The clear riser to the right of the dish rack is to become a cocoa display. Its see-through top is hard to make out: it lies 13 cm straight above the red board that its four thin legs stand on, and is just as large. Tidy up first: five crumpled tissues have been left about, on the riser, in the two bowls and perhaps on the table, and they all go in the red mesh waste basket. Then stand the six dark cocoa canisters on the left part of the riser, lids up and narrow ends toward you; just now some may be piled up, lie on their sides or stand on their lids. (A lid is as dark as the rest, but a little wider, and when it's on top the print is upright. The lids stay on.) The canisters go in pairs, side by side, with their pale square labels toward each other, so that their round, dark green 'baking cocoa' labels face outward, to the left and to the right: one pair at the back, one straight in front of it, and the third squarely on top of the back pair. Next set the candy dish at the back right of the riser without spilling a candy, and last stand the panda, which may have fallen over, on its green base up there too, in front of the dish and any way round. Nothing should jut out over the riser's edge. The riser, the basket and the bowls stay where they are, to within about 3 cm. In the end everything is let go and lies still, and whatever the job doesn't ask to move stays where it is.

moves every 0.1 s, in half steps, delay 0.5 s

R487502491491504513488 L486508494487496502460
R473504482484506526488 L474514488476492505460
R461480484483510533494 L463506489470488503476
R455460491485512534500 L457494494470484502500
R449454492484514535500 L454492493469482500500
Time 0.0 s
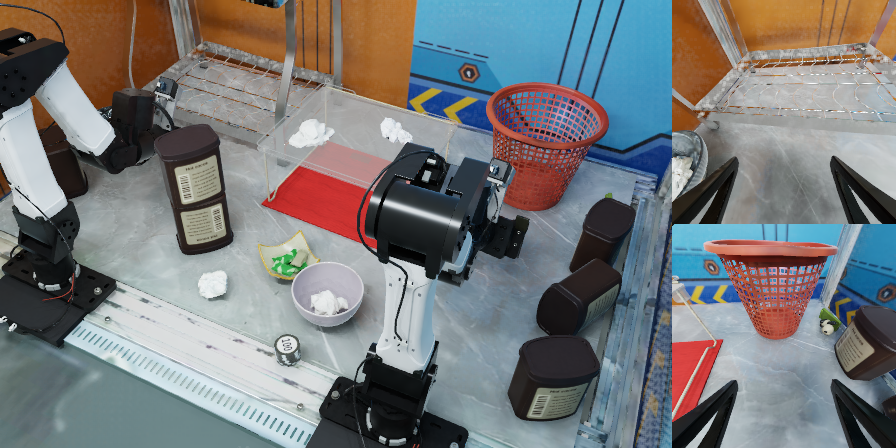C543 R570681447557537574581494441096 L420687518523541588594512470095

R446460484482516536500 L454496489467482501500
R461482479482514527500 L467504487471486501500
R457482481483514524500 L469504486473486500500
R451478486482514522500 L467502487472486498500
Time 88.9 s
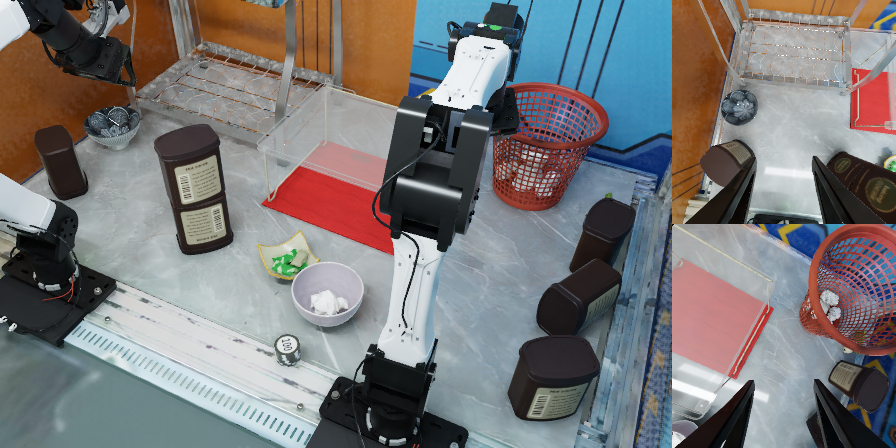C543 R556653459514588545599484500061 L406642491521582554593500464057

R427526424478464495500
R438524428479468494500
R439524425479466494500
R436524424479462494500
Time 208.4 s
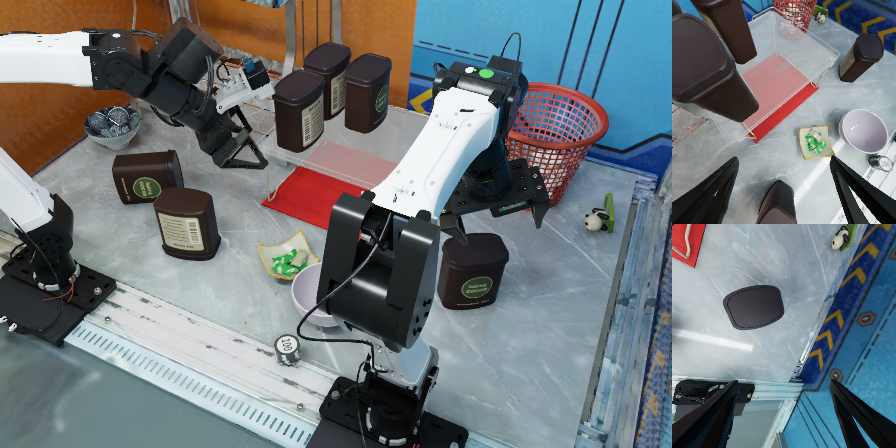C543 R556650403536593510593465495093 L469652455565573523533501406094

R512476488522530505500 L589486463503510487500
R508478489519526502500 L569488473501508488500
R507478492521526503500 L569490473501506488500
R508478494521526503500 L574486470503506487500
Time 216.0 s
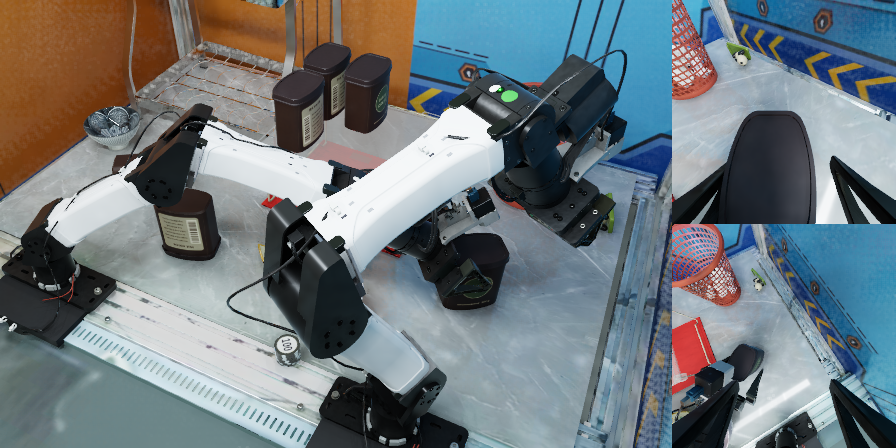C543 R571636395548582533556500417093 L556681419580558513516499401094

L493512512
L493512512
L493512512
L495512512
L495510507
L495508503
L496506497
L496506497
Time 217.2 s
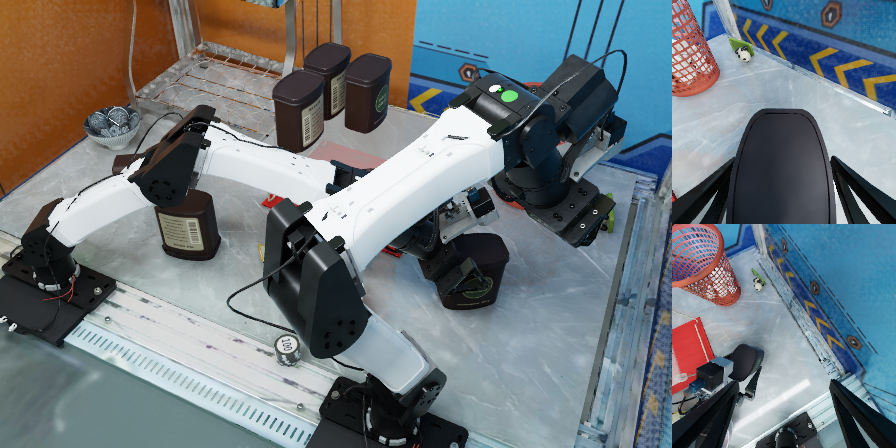C543 R571636395548582533556500417093 L556683421579559514518499402094

L496506497
L496506497
L496504497
L496504497
L497504499
L497504499
L497506499
L497504499
L499502498501500502460
L499500498500500500460
L502500499500500500460
L501500497500500500460
L501498497500500500460
L501500497500500500460
L499466498499500498490
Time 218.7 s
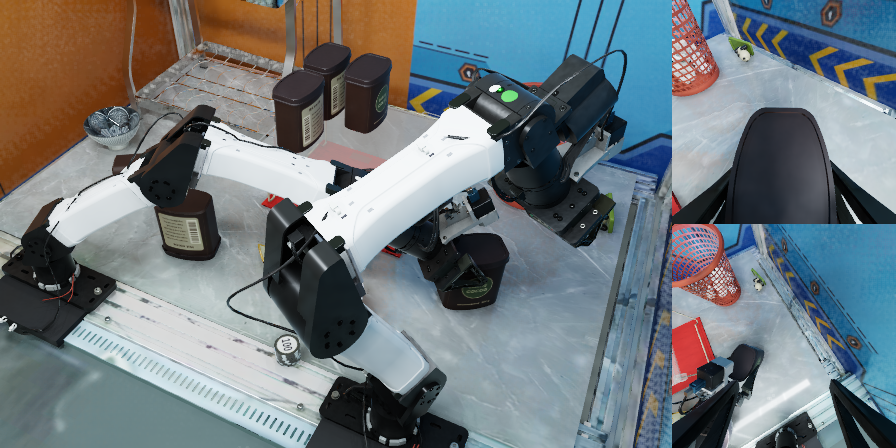C543 R571636395548582533556500417093 L556683421579560514518499402073

L497432499497498499490
L489390510493490495490
L484350521489482487490
L492358520489482483490
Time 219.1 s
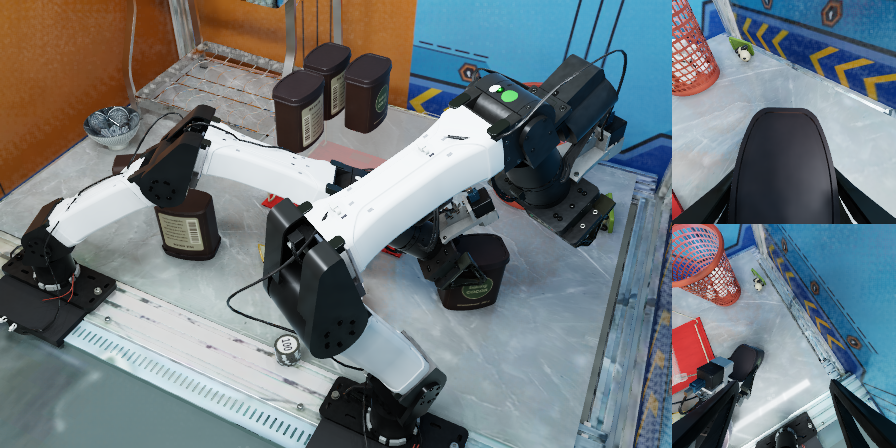C543 R571636395548582533556500417093 L556683422579560514518499402071

L498360519493484477490
L509358513495488471490
L494328523494482470490
L495334522494484470490
L499336521496486469490
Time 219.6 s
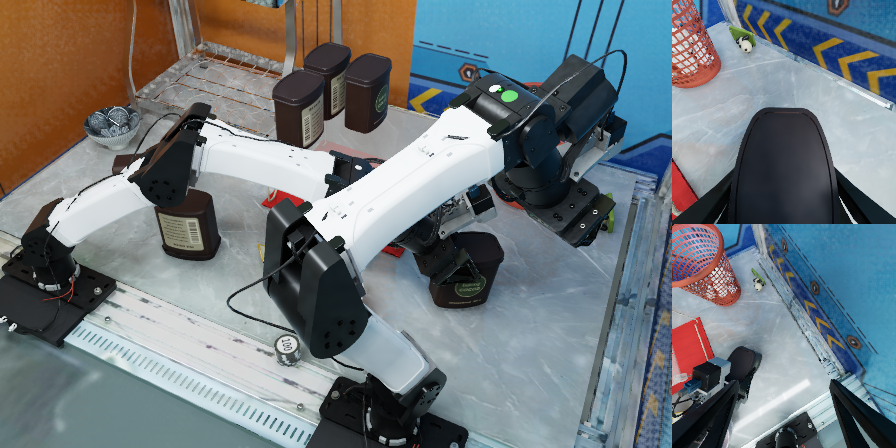C543 R571636395548582533556500417093 L553682422574566514520499402071

L508348516498488468490
L491332527494482470490
L492344524495482471490
L494348521495486471490
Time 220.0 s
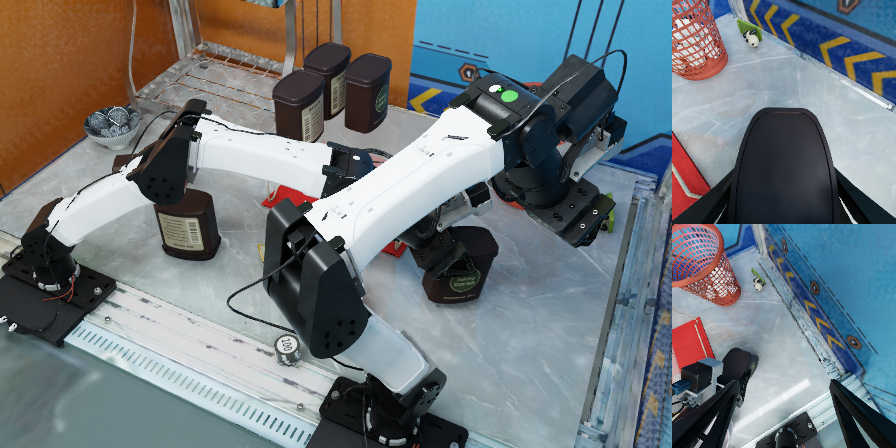C543 R571636395548582533556500417093 L551680423571568516524498403071

L506354517498488468490
L486330525497482470490
L485338523498482472490
L487342520498484472490
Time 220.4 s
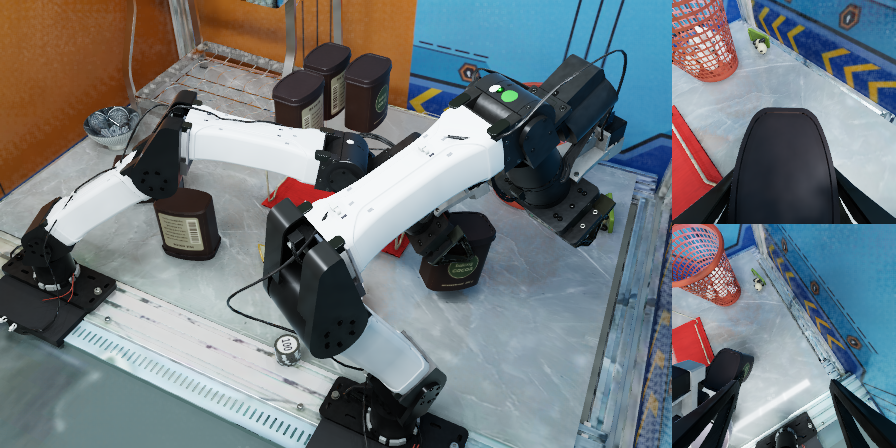C543 R571636395548582533556500417093 L549674425571568518528496404071

L497354517498488470490
L477336527498482472490
L477350525498482474490
L482352522498484472490
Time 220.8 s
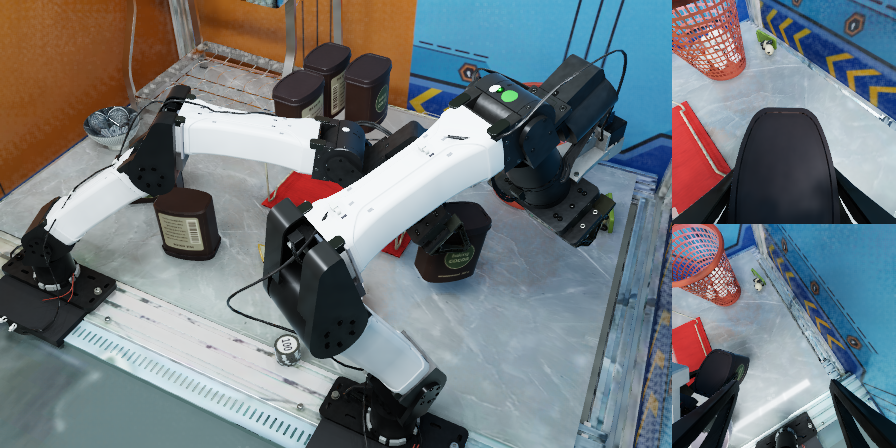C543 R571636395548582533556500417093 L546669427569569521533495406071

L467328536498476470490
L474342533498480470490
L478354528499482471490
L463336538501476470490
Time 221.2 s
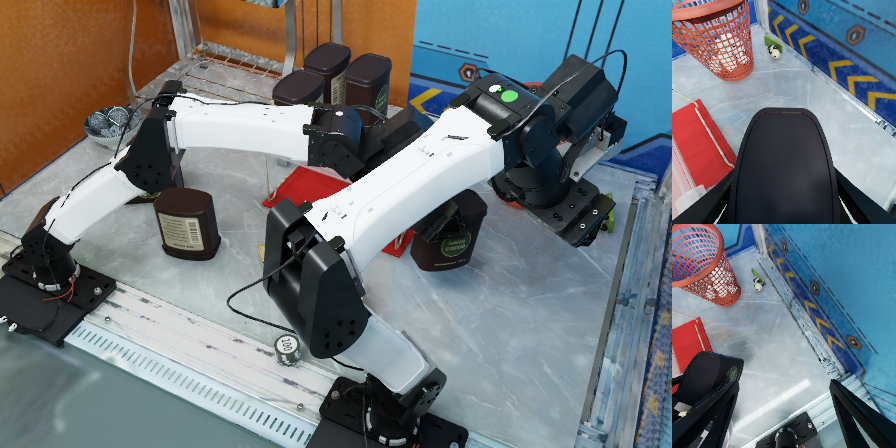C543 R571636395548582533556500417093 L544664428568569523536495407071

L469352533500478473490
L449340554502470472490
L457354548502474472490
L440346568504466471490
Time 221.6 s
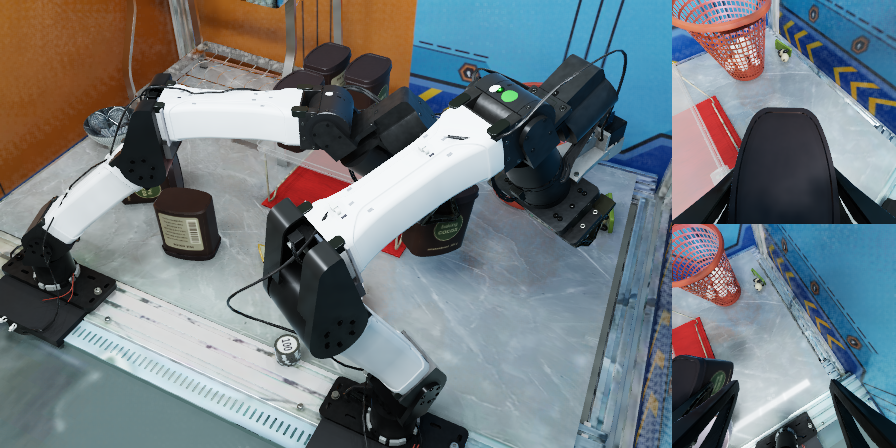C543 R571636395548582533556500417093 L541658430567569526542494409071

L453364554505472473490
L448374561505470473490
L442382568507466474490
L435384576507464474490
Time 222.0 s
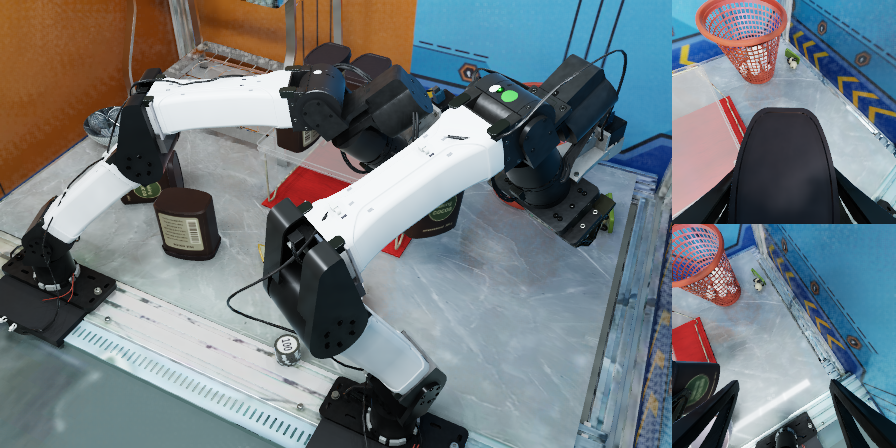C543 R571636395548582533556500417093 L537650434566569531548493413071

L430388588510460475490
L427396592512460474490
L426404590513460476490
L430412588513460476490
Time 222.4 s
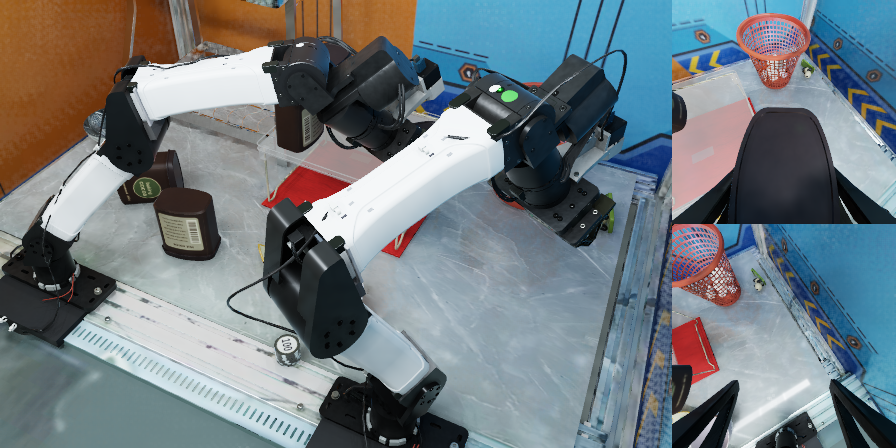C543 R571636395548582533556500417093 L531643441563567539558494418071

L437414589514460473490
L439418584515462472490
L441432585515462472490
L445442583517464471490
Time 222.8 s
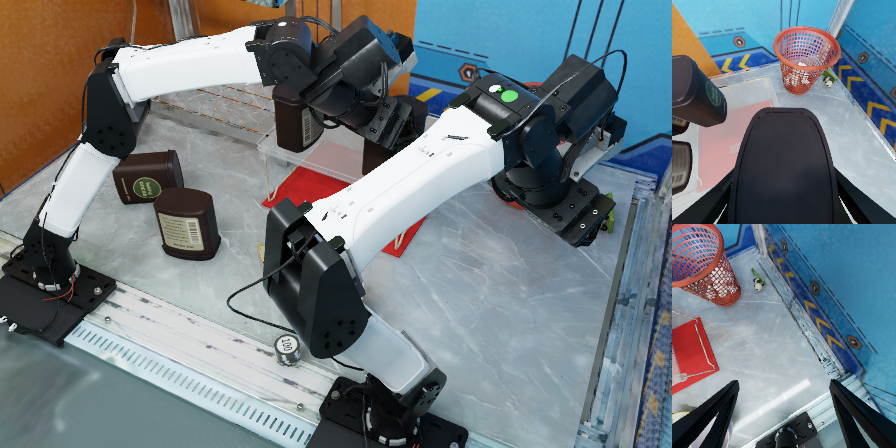C543 R571636395548582533556500417093 L520639454555566551571497429071

L457440568515470471490
L468454553515476471490
L480460541515482471490
L485452529513486471490
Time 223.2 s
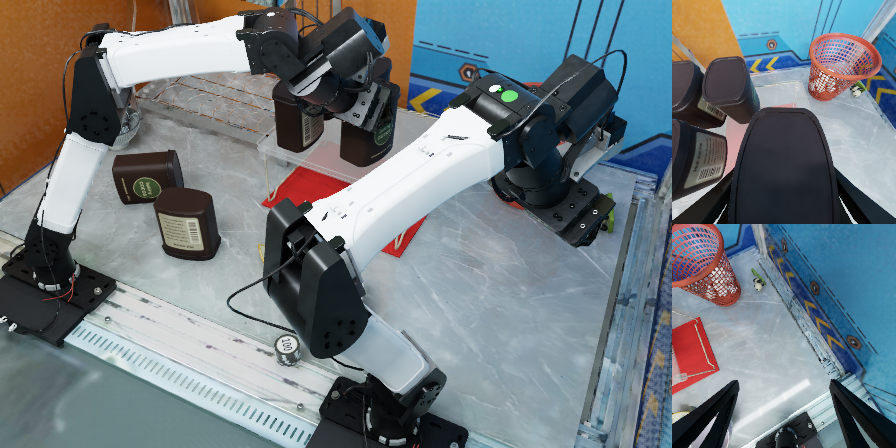C543 R571636395548582533556500417093 L512639466546564561580499441071

L490450525512488474490
L494446523511490472490
L490444521512490474490
L487452520510492479490
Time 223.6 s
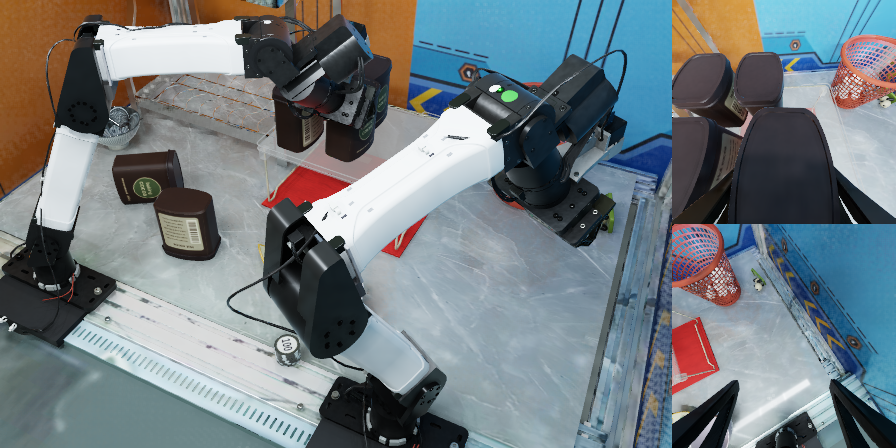C543 R571636395548582533556500417093 L507645473540563566585501448071

L486460518510492484490
L486460516509492487490
L484468512507494492490
L483474511505494496490
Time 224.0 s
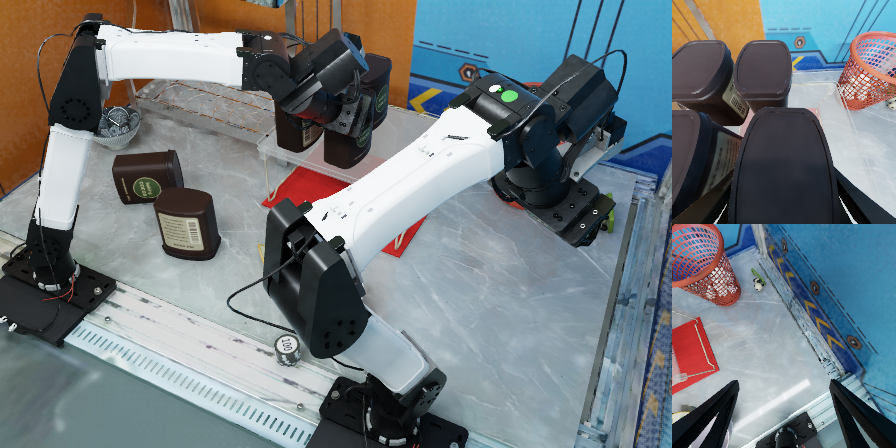C543 R571636395548582533556500417093 L506649475540562568586499450071

L483480511504494498490
L482480509504494498490
L482486509503496501490
L481492507502496504490
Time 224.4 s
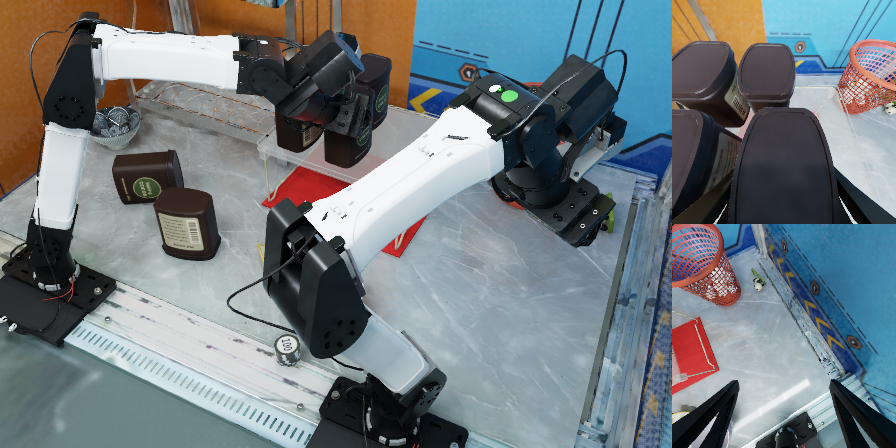C543 R571636395548582533556500417093 L506649476542560569587497450071

L478498506503496505490
L478500506501496506490
L478500506501496506490
L478498506501496506490
L478500506501496506490
L478500506501496506490
L478500506501496506490
L478500506501496506490
L478498506501496506490
L480498505501496506490
L482498504
L484498503
L484498503
L486498503
L487498502
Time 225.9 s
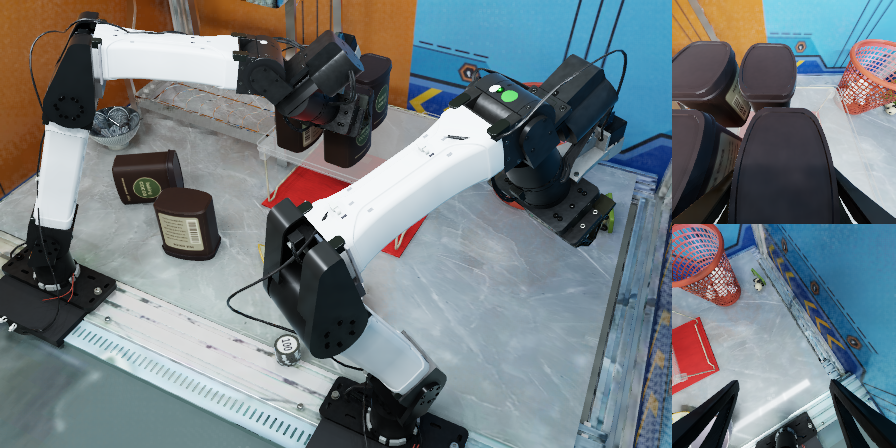C543 R571636395548582533556500417093 L505649476541560569587497451071

L490498503
L490498503
L490496503
L490498503
L490498503
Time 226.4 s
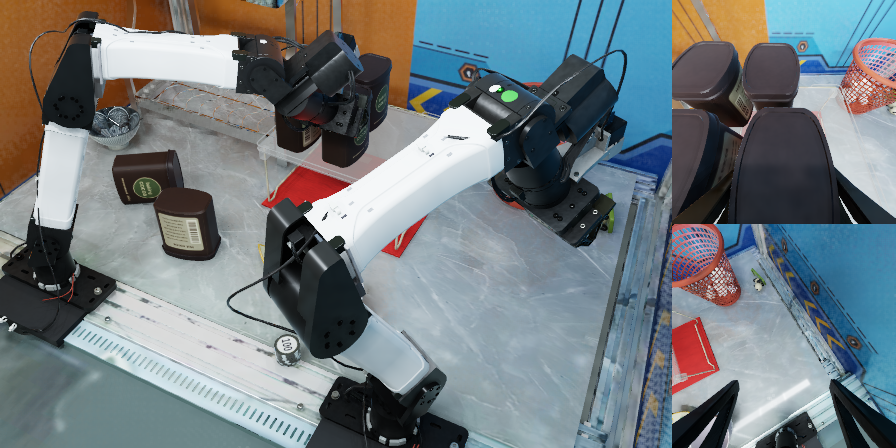C543 R571636395548582533556500417093 L505649476540560569587498451071

L490498503
L490498503
L489498501
L492498502
L494498501
L496498500
L496498500
L501492497501502497514
L505484497501502493513
L506486490502504495511
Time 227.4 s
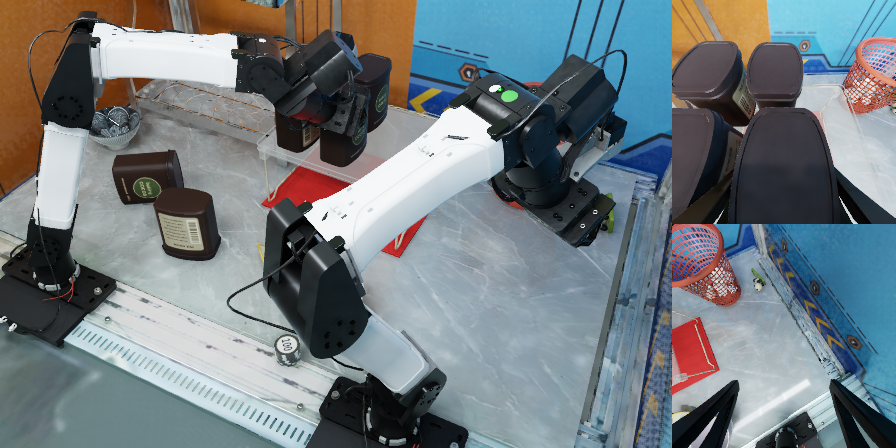C543 R571636395548582533556500417093 L504649476539560570588499452071

L513480485502504490500
L507470483501504493500
L503462483500504496500
L498440479502506499500
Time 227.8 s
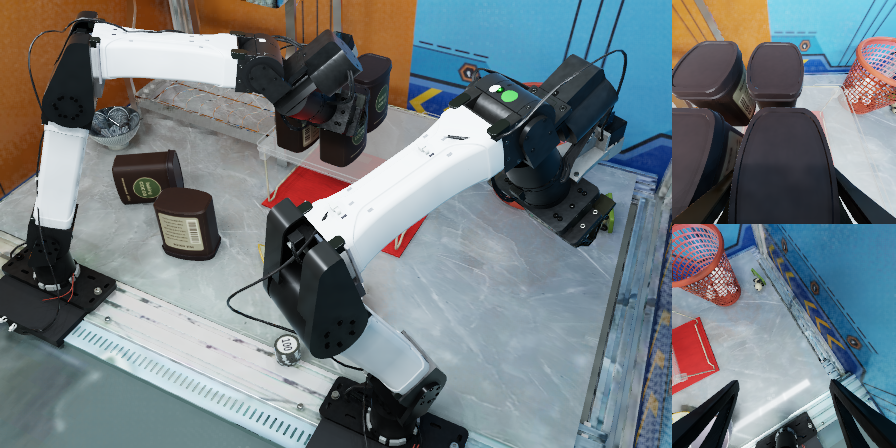C543 R571636395548582533556500417093 L503650477539561570588500452077

L497416475502506499500
L490394471502514508500
L479386470501522520500
L464408468501532529500
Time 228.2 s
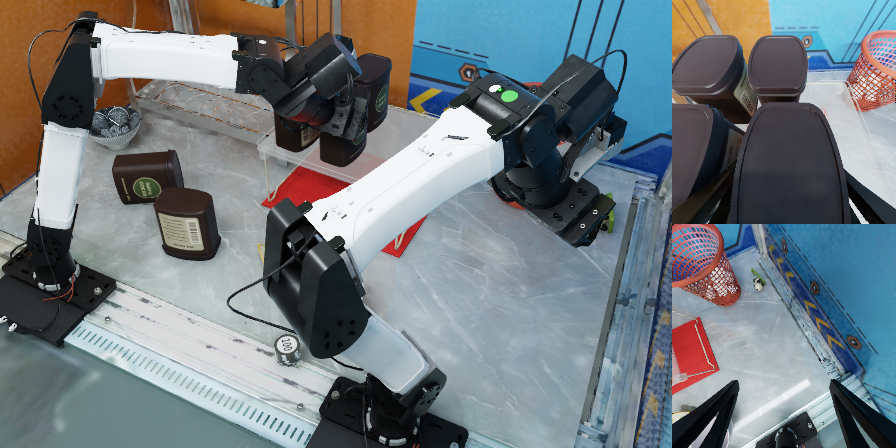C543 R571636395548582533556500417093 L502651476537562569588502452082

L454446469500538540500
L443494470498542550500
L437494475496542546500
L428490484497542539500
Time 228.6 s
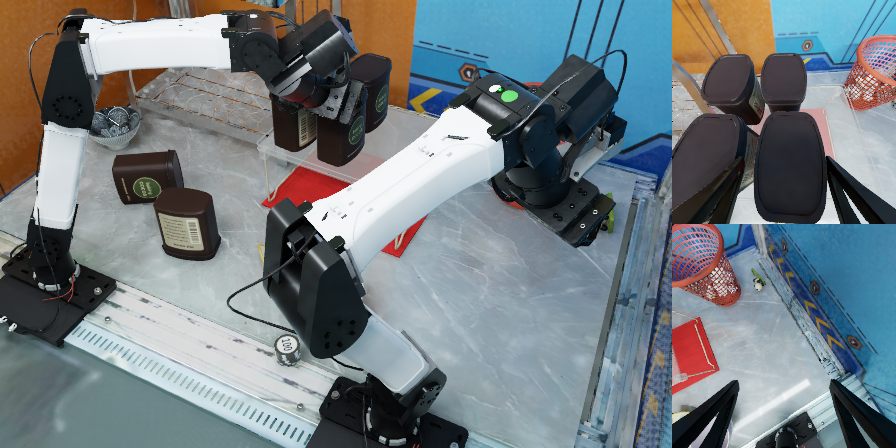C543 R571636395548582533556500417093 L500639475536563569587504451082

L422486491497540535500
L420496492495540536500
L426508494493542537500
L456512493494532528500
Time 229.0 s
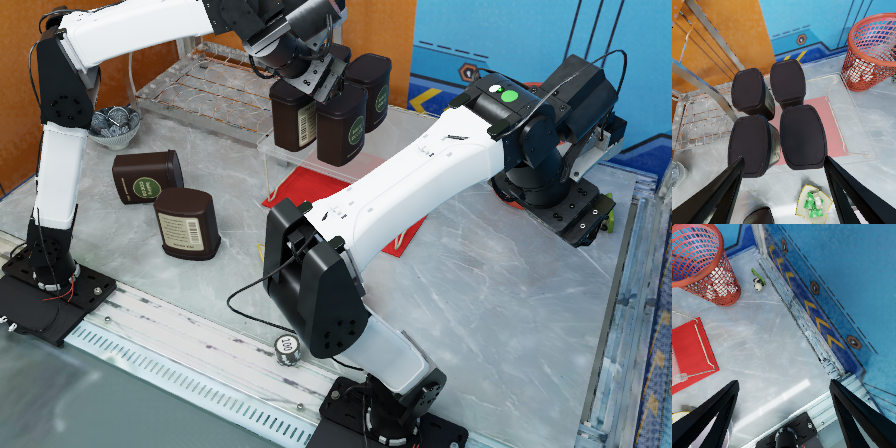C543 R571636395548582533556500417093 L491631472532572562575521437082

L457520494493532526500
L456522497492534524500
L459518498492528520500
L453512501491528518500
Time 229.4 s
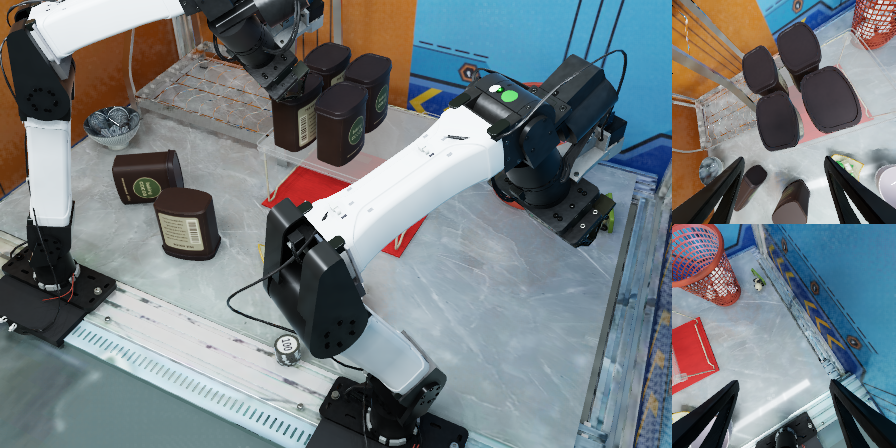C543 R571636395548582533556500417093 L477630473527578557561532427082

L453516501489530519500
L456522501489528519500
L453524503486530518500
L453526503485530519500
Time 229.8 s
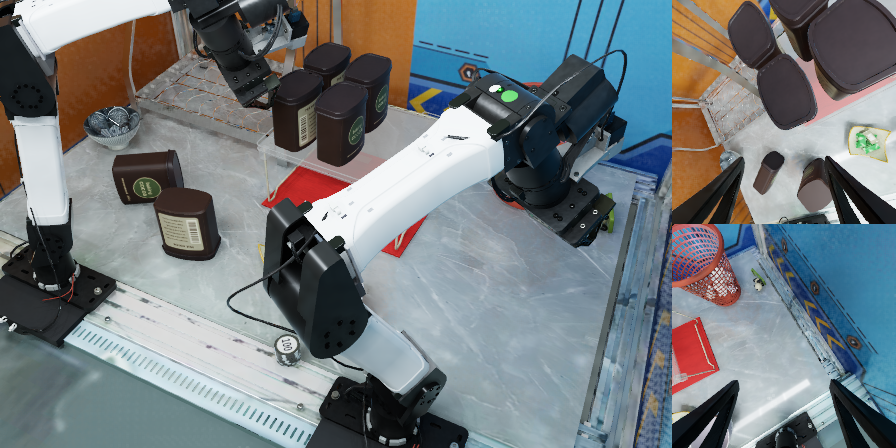C543 R571636395548582533556500417093 L467635474518585550546538420082

L453526503484528517500
L451528504483528515500
L448532503480528514500
L443534506478526513500
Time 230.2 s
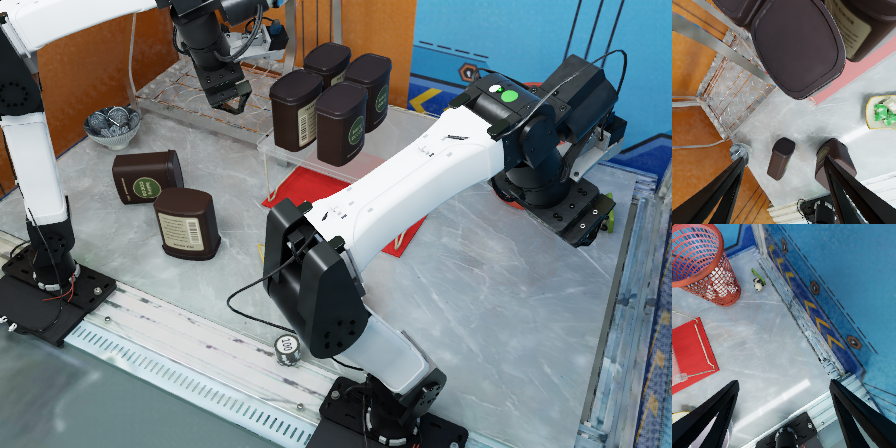C543 R571636395548582533556500417093 L455640476510590543532538413082

L444536509476524510500
L446538509477524507500
L446540509476522505500
L470526503482520500500
